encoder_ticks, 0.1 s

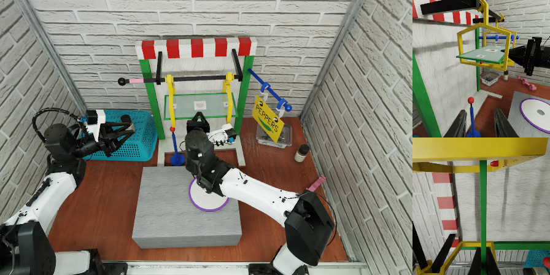R joints 50 92 71 22 51 89, 398 -37 369, 100 -3 1, 1 1 -100, 4. L joints 7 76 51 30 68 -4, 359 193 347, 50 -87 3, -87 -50 0, 30. Camera -115 -57 903, 62 0 -78, 0 -100 1
2616,3093,2859,2303,2633,3065,4,2133,2914,2623,2388,2817,2003,30

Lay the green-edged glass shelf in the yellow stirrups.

2617,3099,2834,2320,2637,3065,0,2133,2914,2623,2388,2817,2003,31
